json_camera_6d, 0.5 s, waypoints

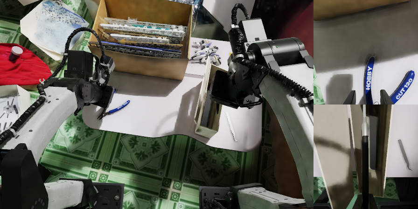R 166 -14 586, -13 25 96, 95 30 5, 7. L -169 -36 731, 15 -2 99, 93 33 -14, 29. Camera 729, -2 -32 -95
{"right": {"position": [0.166, -0.014, 0.586], "rotation": [0.274, -0.920, 0.279, 0.953, 0.298, 0.048], "gripper": 0.007}, "left": {"position": [-0.169, -0.036, 0.731], "rotation": [0.325, -0.943, -0.067, 0.933, 0.331, -0.138], "gripper": 0.029}}

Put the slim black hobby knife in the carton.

{"right": {"position": [0.160, -0.011, 0.605], "rotation": [0.272, -0.924, 0.268, 0.952, 0.298, 0.063], "gripper": 0.000}, "left": {"position": [-0.170, -0.035, 0.731], "rotation": [0.324, -0.944, -0.064, 0.934, 0.330, -0.138], "gripper": 0.029}}
